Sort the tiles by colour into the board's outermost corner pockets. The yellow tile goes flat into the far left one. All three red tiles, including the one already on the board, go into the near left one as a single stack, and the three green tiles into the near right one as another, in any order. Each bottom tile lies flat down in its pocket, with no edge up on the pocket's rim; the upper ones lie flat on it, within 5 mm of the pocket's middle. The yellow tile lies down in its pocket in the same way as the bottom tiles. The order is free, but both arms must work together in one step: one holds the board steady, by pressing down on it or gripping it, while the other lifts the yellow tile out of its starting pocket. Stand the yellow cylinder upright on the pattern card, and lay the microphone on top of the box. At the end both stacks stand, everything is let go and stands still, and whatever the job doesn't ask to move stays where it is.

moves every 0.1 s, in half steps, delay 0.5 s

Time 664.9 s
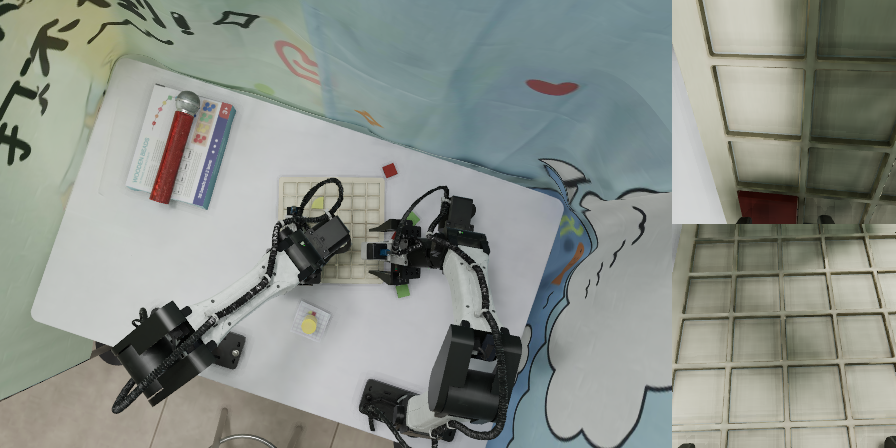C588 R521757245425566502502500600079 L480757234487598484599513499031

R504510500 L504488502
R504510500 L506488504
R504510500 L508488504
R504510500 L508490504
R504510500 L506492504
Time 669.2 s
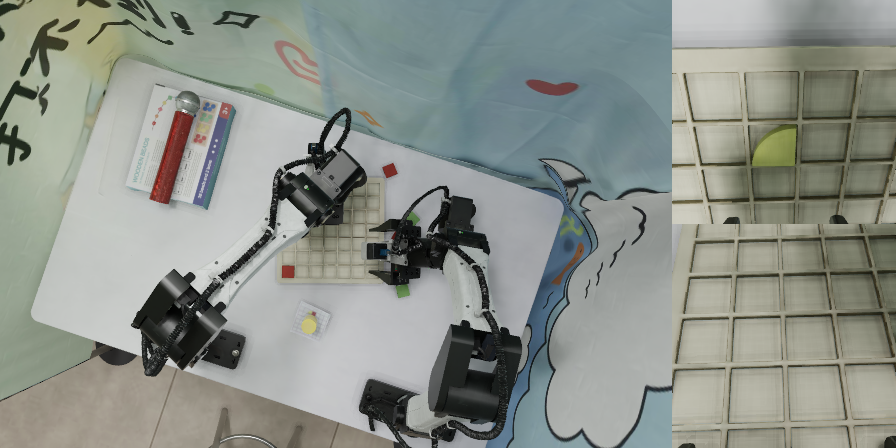C588 R521757245425566502502500600079 L495750267504600503600496500039

R504510500
R504510500
R504510500
R504510500
R504510500 L498504498
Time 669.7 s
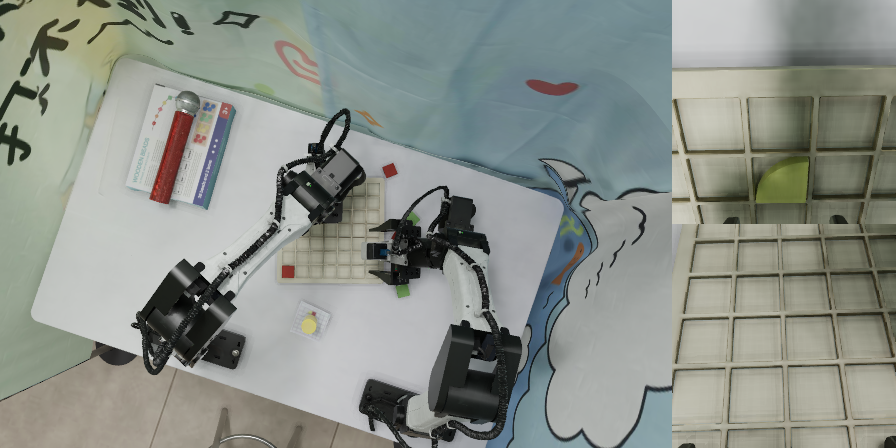C588 R521757245425566502502500600079 L494755268503600503600497500039

R504510500 L496510498498500502500
R504510500 L494516498496500504500
R504510500 L494518498496500504500
R504510500 L494520498496500504500
R504510500 L496518496496500504500
R504510500 L498514498
R504510500 L498512498
R504510500 L498508498
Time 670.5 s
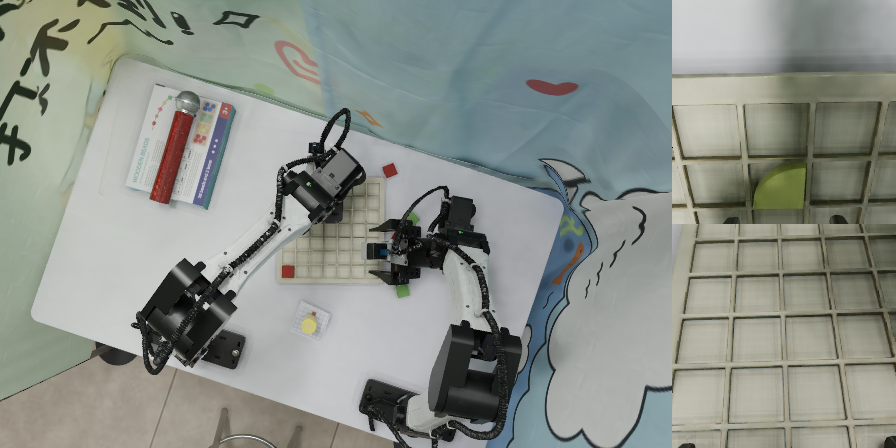C588 R521757245425566502502500600079 L494756268501600502600499500039

R504510500 L498506500
R504510500 L498504498
R504510500 L498504498
R504510500 L498504498
R504510500 L498504498
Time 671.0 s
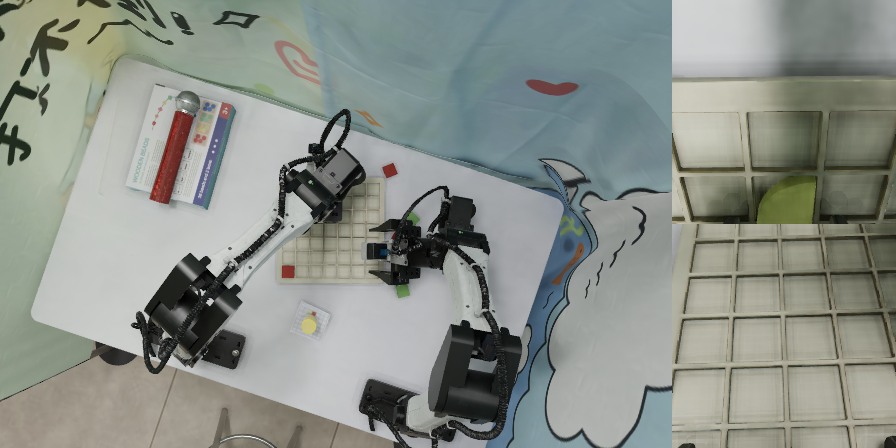C588 R521757245425566502502500600079 L494758268500600501600500500039

R504510500 L498504498
R504510500
R504510500
R504510500
R504510500
R504510500 L502500502500500500495
R504510500 L502500502500500500495
R504510500 L502500502500500500492
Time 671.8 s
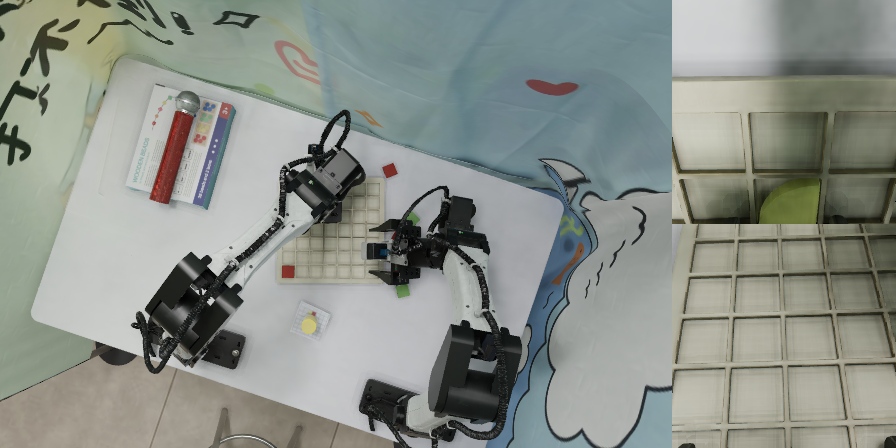C588 R521757245425566502502500600079 L493758267500600500600500500039

R504510500 L502500500500500500492
R504510500 L502500500500500498492
R504510500 L504500500498500498492
R504510500 L504500498498500498492
R504510500 L502500498498500500492
R504510500 L502500498498500500492
R504510500 L502500498498500500495
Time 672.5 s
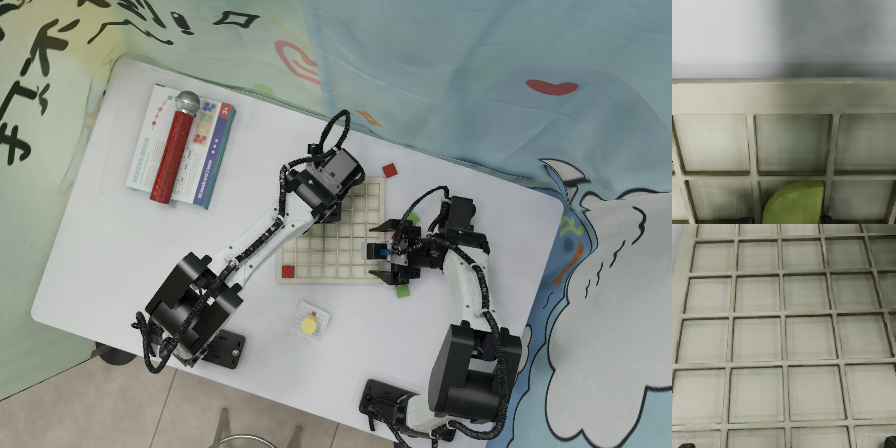C588 R521757245425566502502500600079 L493758268499600501600501500027

R504510500 L502500498498500500495
R504510500 L502500498498500500506
R504510500
R504510500
R504510500
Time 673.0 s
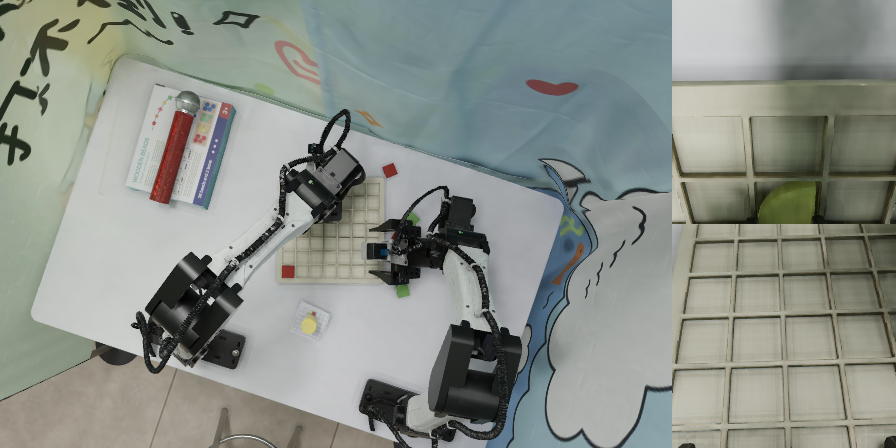C588 R521757245425566502502500600079 L493758268500600501600500500023

R504510500
R504510500
R504510500
R504510500
R504510500
R504510500
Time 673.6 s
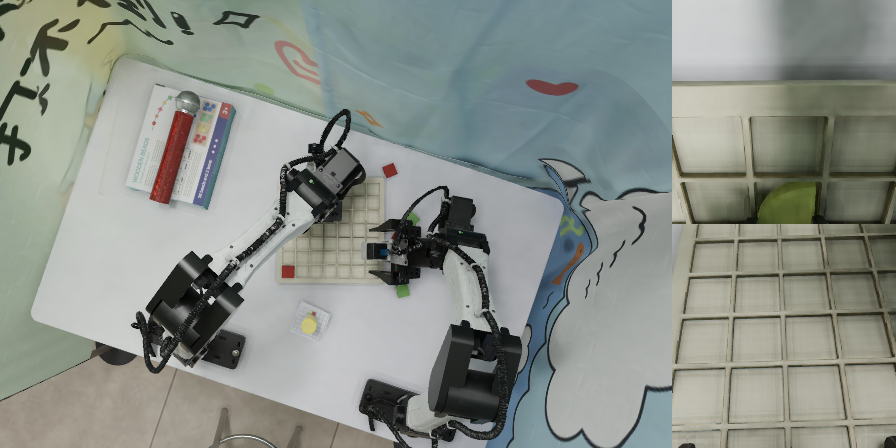C588 R521757245425566502502500600079 L493758268499600500600501500023

R504510500
R504510500
R504510500
R504510500 L500482500
R504510500 L500466500
R504510500 L500448500
R504510500 L498432498
R504510500 L472430504494498504500
R504510500 L443430509488498507500
R504510500 L421446514483498511500
R504510500 L417464511481500513500
R504510500 L434478498481504513500
R504510500 L452496495479506513500
R504510500 L464504494479506513500
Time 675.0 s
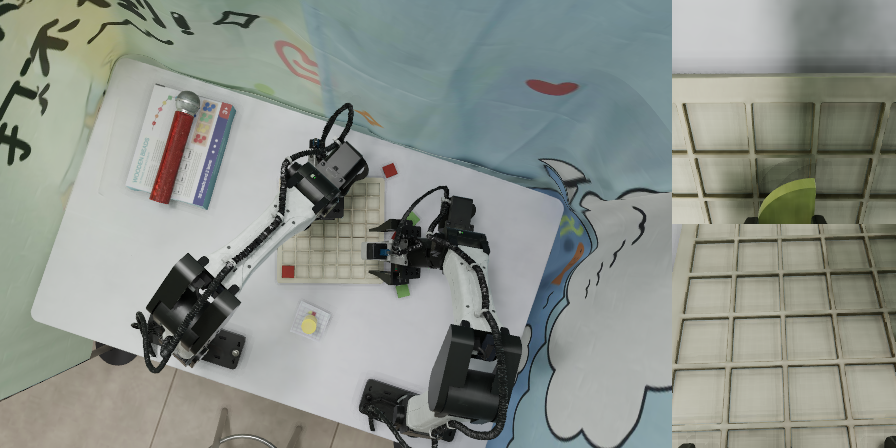C588 R521757245425566502502500600079 L492751270498600498600502501023

R504510500 L470506496481506513500
R504510500 L476504495487504509500
R504510500 L484500493492504506500
R504510500 L488498493496502504500
R504510500 L490498495
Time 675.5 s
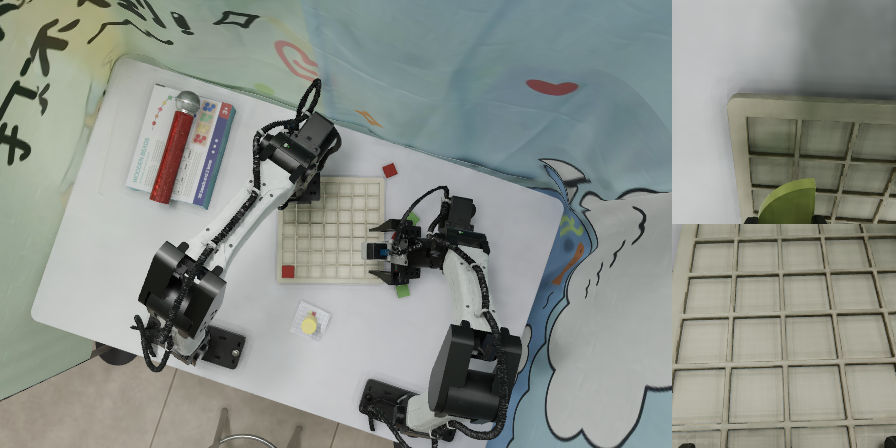C588 R521757245425566502502500600079 L481750274492599487600509502023

R504510500 L492502498
R504510500 L492504500
R504510500 L494504500
R504510500 L494500500
R504510500 L494496502
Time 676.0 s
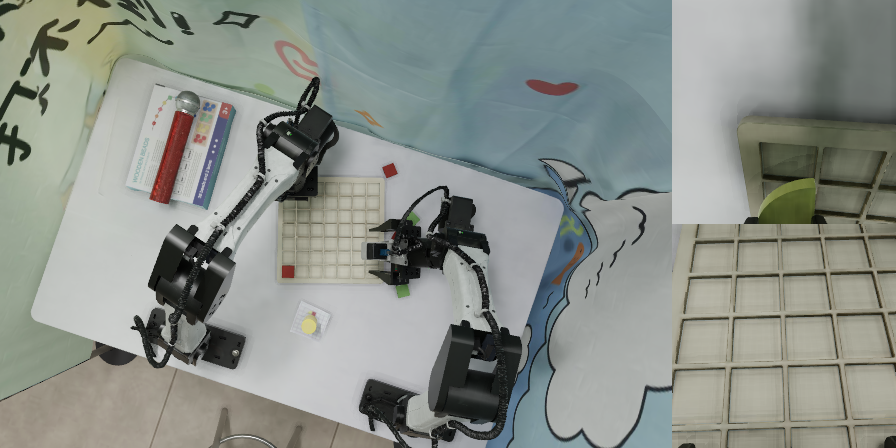C588 R521757245425566502502500600079 L479753274489598482599511500023

R504510500 L494496502
R504510500 L496496502
R504510500 L494496502
R504510500 L496496502
R504510500 L496496500
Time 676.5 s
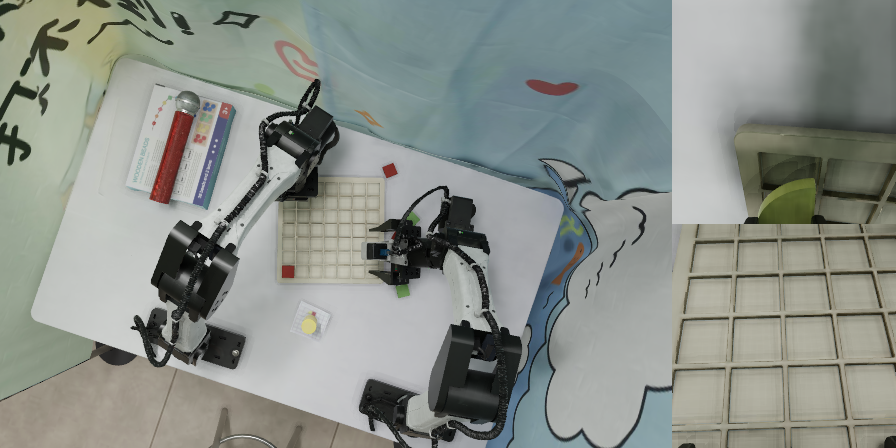C588 R521757245425566502502500600079 L479755274488597481599512500023

R504510500 L498496500
R504510500 L498496498
R504510500 L498496498
R504510500 L498496498
R504510500 L498494500
R504510500 L500494502
R504510500 L500492502
R504510500 L500492502
R504510500 L500498504
R504510500 L500504504
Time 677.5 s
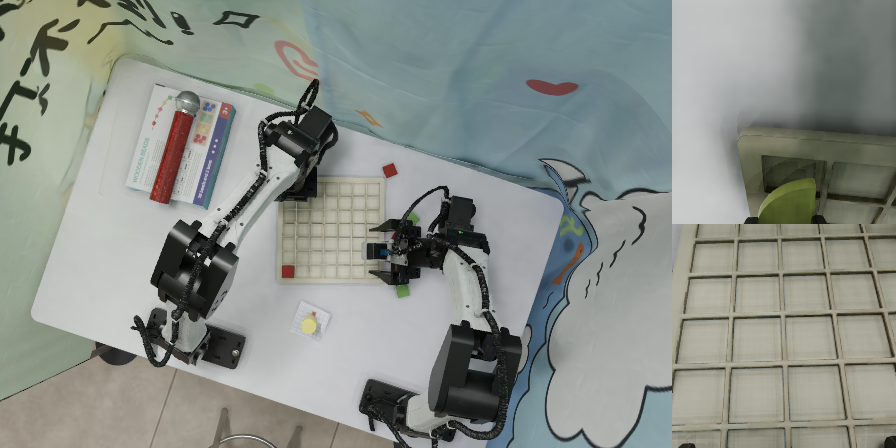C588 R521757245425566502502500600079 L479755274488597480599513500023

R504510500 L500504504
R504510500 L500504504
R504510500
R504510500
R504510500
R504510500
R504510500
R504510500
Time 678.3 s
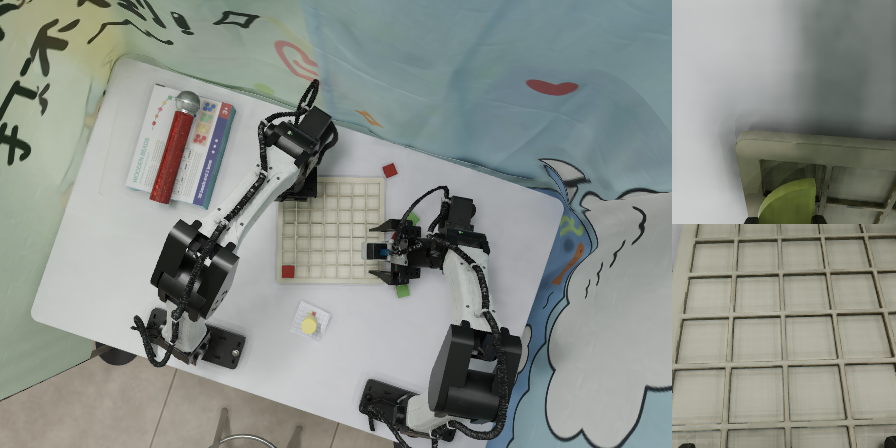C588 R521757245425566502502500600079 L479756274488597481599512500023

R504510500
R504510500
R504510500
R504510500
R504510500
R504510500
R504510500 L500504500
R504510500
R504510500
R504510500
R504510500
R504510500
R504510500
R504510500
R504510500
R504510500
R504510500
R504510500
R504510500
R504510500
R504510500 L504502504502500498500
R504510500 L508504508504500496500
R504510500 L511504511506500496500
R504510500 L510502509
R504510500 L508500504
R504510500 L506500502
R504510500 L506500502
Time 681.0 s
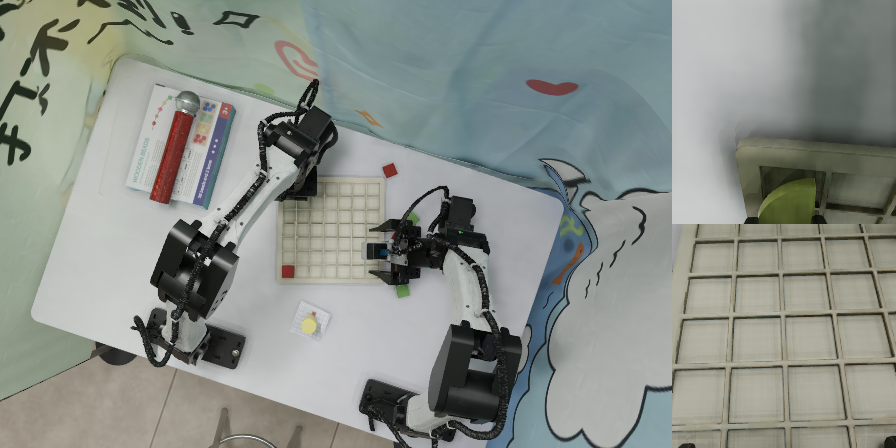C588 R521757245425566502502500600079 L479756275488598482599512500023

R504510500 L506500504
R504510500 L506498504
R504510500 L506498502
R504510500 L506498502
R504510500 L506498504
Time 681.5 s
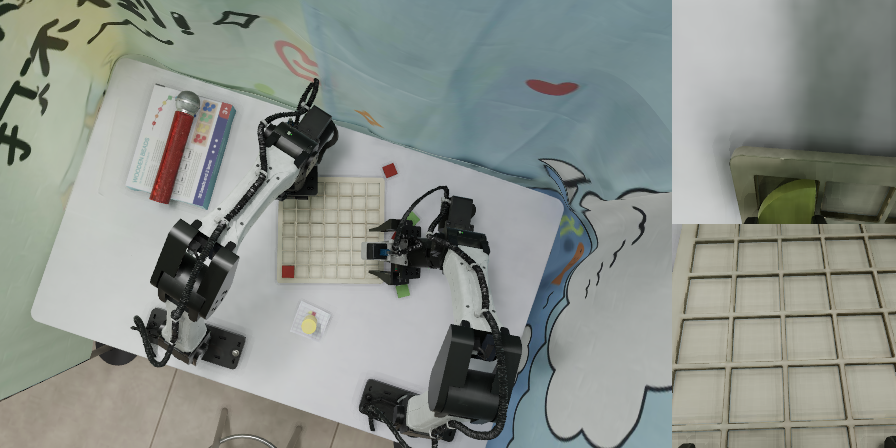C588 R521757245425566502502500600079 L479757275489598483599511500023

R504510500 L504498504
R504510500 L504498504
R504510500 L504498504
R504510500 L504498504
R504510500 L504498504502500498514
R504510500 L504498504
R504510500
R504510500 L498496496498500500492
R504510500 L496496494496500502495
R504510500 L496496494496500502494
R504510500 L496496494
R504510500 L496496494
